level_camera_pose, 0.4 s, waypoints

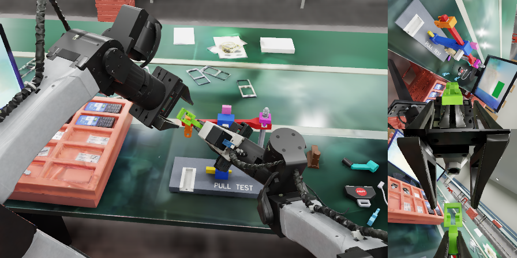R 14 433 522, -78 -16 60, 54 -66 53, 10. L -25 401 526, 53 75 40, 54 -66 52, 50. Camera 730, 0 64 76, 100 0 0
R503608380422484560554434553010 L494600381553575540554434552050

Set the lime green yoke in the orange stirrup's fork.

R503608380422484561554434552000 L494602383551575542554434552050
